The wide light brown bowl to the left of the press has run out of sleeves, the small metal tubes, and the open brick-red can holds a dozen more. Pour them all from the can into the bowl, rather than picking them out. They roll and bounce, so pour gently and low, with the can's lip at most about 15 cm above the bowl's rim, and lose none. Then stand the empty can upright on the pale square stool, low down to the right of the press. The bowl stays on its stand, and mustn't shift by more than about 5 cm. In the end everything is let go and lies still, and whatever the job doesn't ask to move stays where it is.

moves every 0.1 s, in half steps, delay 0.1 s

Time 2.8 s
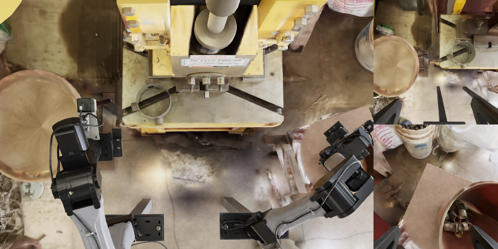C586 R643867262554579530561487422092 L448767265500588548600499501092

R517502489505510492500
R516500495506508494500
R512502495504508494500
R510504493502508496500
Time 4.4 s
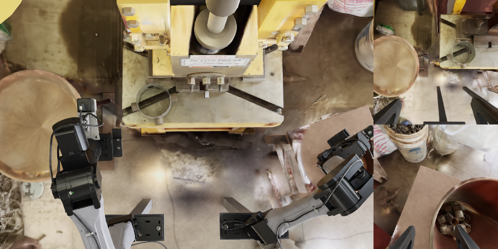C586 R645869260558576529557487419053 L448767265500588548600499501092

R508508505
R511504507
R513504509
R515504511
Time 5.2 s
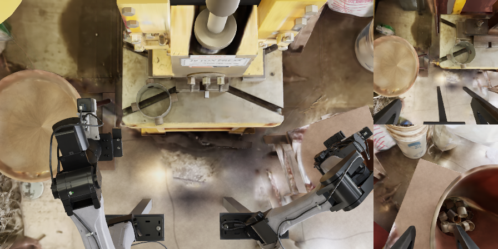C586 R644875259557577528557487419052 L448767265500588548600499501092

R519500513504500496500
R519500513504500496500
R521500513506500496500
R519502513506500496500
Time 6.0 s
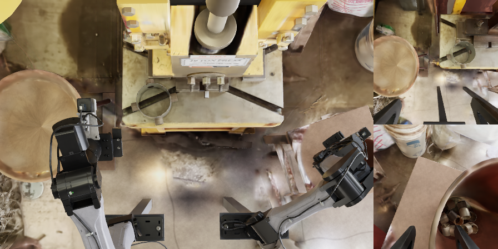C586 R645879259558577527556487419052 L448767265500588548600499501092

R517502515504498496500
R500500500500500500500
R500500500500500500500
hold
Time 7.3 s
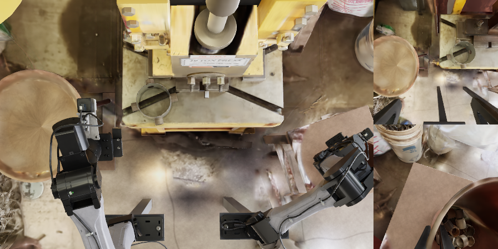C586 R648878258562574527553485417013 L448767265500588548600499501092

R491492515500492506490
R491480515500492506490
R485458515500492506490
R481434513500494506490
R471412516500494504490
R474390524502494498490
R496394534505494490490
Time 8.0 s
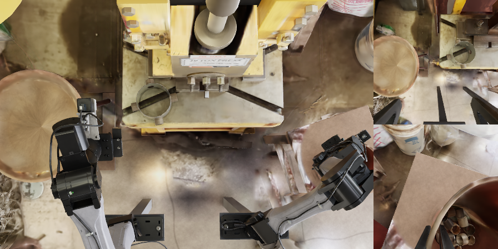C586 R641877256555580525555488417012 L448767265500588548600499501092

R519406541509494483490
R533424536509496481490
R532436528507498483490
R532436528507496483490
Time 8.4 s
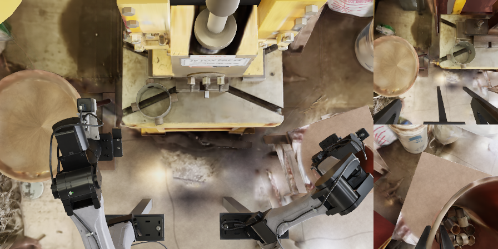C586 R638872257553581526556489418012 L448767265500588548600499501092

R532434530509496481490
R534436530509496481490
R532444528507496483490
R523460520505496486490
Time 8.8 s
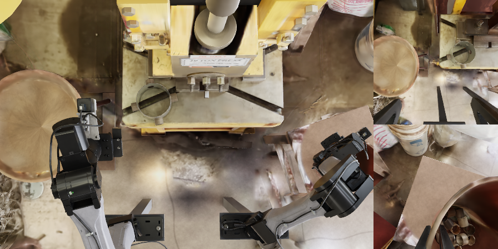C586 R640868259555579527556489418012 L448767265500588548600499501092

R517478513501498490490
R513490507500500494490
R510492503
R510494503
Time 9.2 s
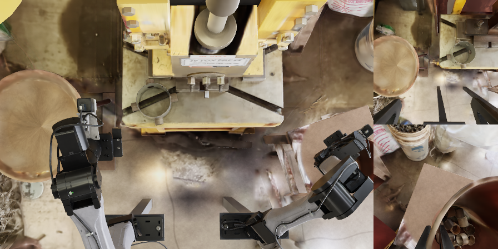C586 R641865260557577529557488419012 L448767265500588548600499501092

R506496502
R504498502
hold
hold
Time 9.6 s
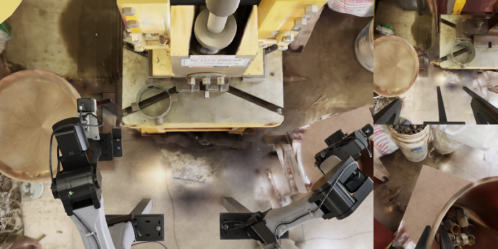C586 R642865261558576528556487418012 L448767265500588548600499501092

hold
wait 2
R492490503498504500490
R484480505496506500490
R463460509494512500490
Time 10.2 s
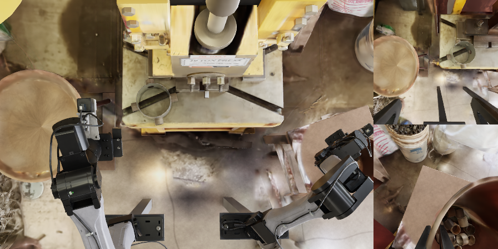C586 R642864261559576528556486418012 L448767265500588548600499501092

R444446508494520502490
R452460495494518504490
R441474482491522509490
R429490467485524513490
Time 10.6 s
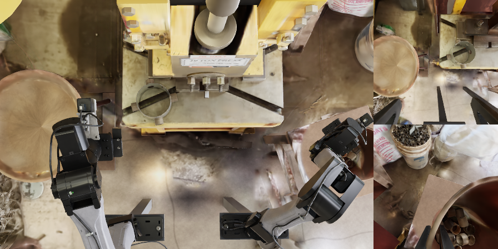C586 R637852269563572529554486417012 L448767265500588548600499501092

R429502455479524516490
R419494460479522516490
R417488460481522513490
R429492455479520512490
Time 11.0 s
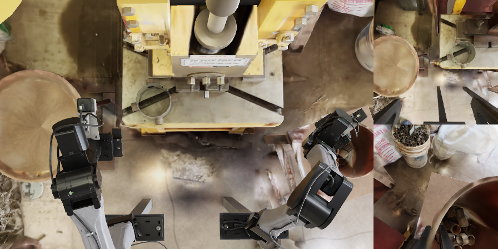C586 R628846271564573524549486414012 L448767265500588548600499501092

R427490455479520512490 L500496500
R427488453477520510490 L500492502502500500500
R434490451475518510490 L500492502
R430482453476516508490 L500482504506500502500
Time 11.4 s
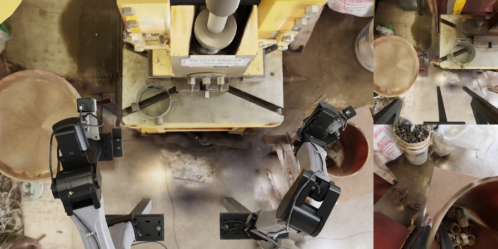C586 R617841272563575521547485413012 L448767265500588548600499501092

R430474453478518506490 L498472506510500501500
R438480448476516506490 L498468506510500503500
R434480445476516506490 L499456508514500503500
R432482439474516506490 L499448508518500505500
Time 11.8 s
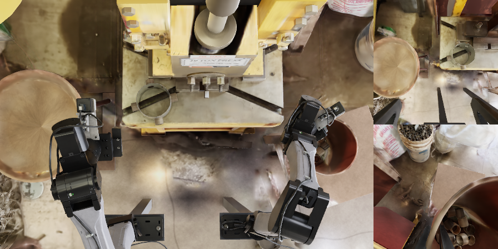C586 R606834274561576521546487412012 L448765265500587550600500501092

R441488434472514504490 L499454508516500503500
R435488430472512504490 L498448506518500505500
R435486426474512504490 L498438506520500505500
R445490426474512504490 L498442506520500505500
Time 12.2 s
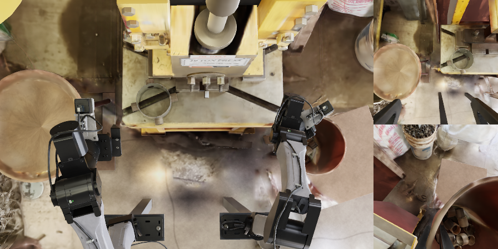C586 R595830274560577521546488412012 L448759266498583556600501501092

R441490428474512504490 L500438504520500505500
R439490426474512504490 L500436502520500505500
R449496427474510504490 L500440502520500505500
R445496426476510504490 L500440500520500505500
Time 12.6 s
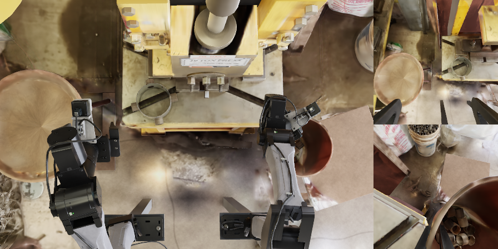C586 R584826273557579522547491412012 L448750267496577564600504501092

R439494430478510508490 L500440498520500505500
R451498431476508506490 L500444498518500505500
R447496430476508506490 L502440496520500505500
R443496428476510508490 L502440494520500505500
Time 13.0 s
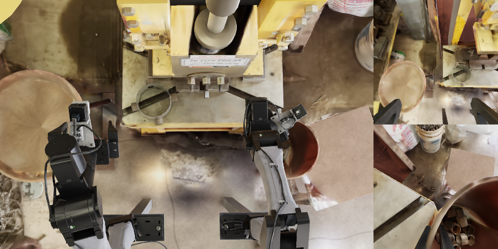C586 R574822272554580526548496413012 L448743267495571570600506501092

R453500429474508506490 L502448494518500503500
R449498427474508508490 L501446492518500505500
R447496426476508508490 L501448492518500505500
R459498427474508504490 L501452492516500503500
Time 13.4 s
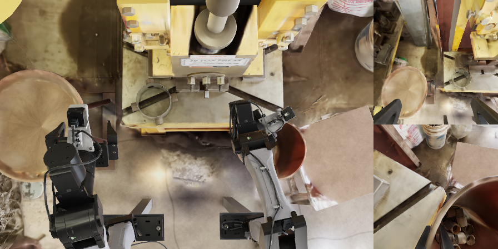C586 R563820272550582529550501413012 L448736267494565575600508502092

R453494427474506506490 L501454492516500503500
R453492427474508506490 L501456490514500503500
R465494428474508502490 L501464492512500503500
R459492427474506502490 L499470492510500501500
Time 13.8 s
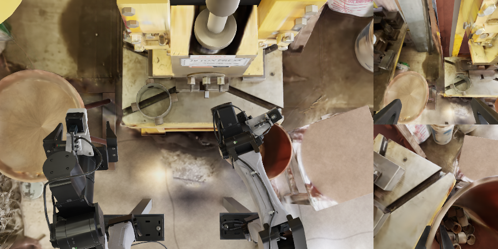C586 R552816271544583534552507415012 L448731266493560580600509502092

R459488429474506502490 L500480494508500501500
R467490430474506500490 L500480494508500501500
R463488430474506500490 L502480496506500502500
R463488430474506498490 L502480496506500502500
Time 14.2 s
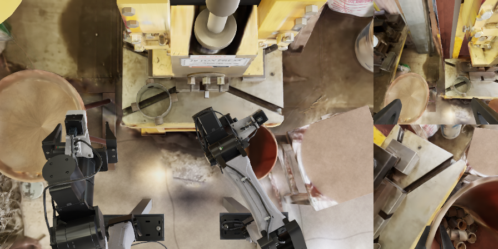C586 R540811270538584538554513417012 L448729265492559581600509503092

R471490432472506496490 L500482496506500502500
R467492432472504494490 L500490496
R467496432471504492490 L500492498
R473502434471504490490 L500492498
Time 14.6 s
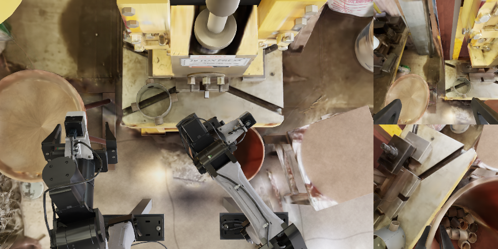C586 R529804269531585543557520420012 L448728265492557581599510503092

R469504436471502488490 L500492498
R471504436471502488490 L500494498
R474504438473502486490
R468504438475500486490
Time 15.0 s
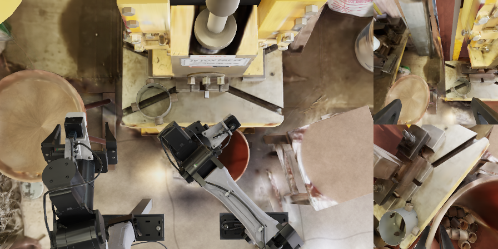C586 R517798267524585547560526424012 L448727265492557582599510503092

R466504442477500486490
R464506444477498486490
R462508449479498485490
R461512453481496487490
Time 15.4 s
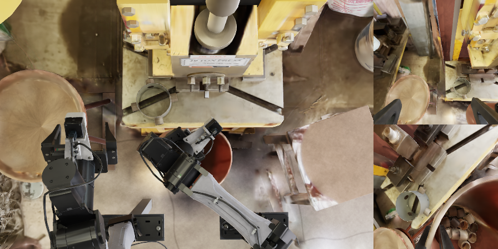C586 R503792264515584551564531429012 L448727265492556582599510503092

R459514457483496487490
R479524461483500483490
R476528468485500485490
R470530472487498485490
